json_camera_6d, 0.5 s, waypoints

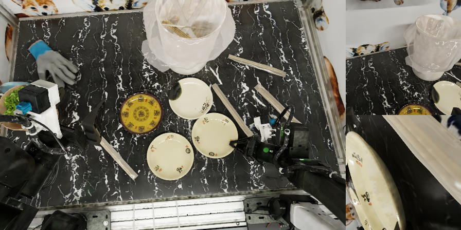R 201 96 726, -71 -15 69, 57 44 69, 4. L -190 -30 452, 31 -80 52, 95 29 -13, 92. Camera 746, -1 -24 -97
{"right": {"position": [0.201, 0.096, 0.726], "rotation": [0.405, -0.884, 0.234, 0.572, 0.444, 0.689], "gripper": 0.004}, "left": {"position": [-0.190, -0.030, 0.452], "rotation": [0.046, -0.531, -0.846, 0.950, 0.286, -0.127], "gripper": 0.092}}

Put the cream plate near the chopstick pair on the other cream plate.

{"right": {"position": [0.204, 0.095, 0.705], "rotation": [0.427, -0.872, 0.238, 0.574, 0.465, 0.674], "gripper": 0.000}, "left": {"position": [-0.190, -0.030, 0.451], "rotation": [0.046, -0.530, -0.846, 0.950, 0.286, -0.127], "gripper": 0.092}}
